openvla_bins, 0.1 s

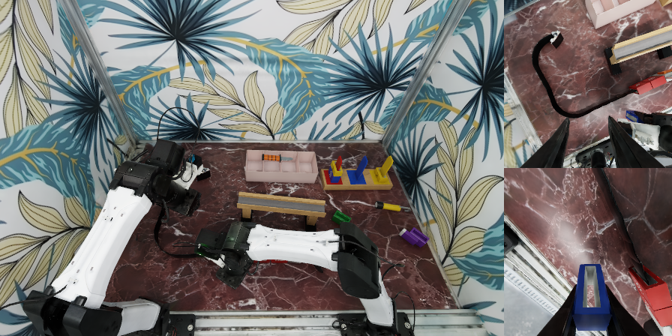R -50 312 759, -8 62 78, 51 -65 57, 30. L -176 94 719, 15 31 94, 91 34 -26, 52. Camera 865, 1 -63 -77

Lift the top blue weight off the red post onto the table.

127 129 130 128 128 128 0 128 128 128 128 128 128 142
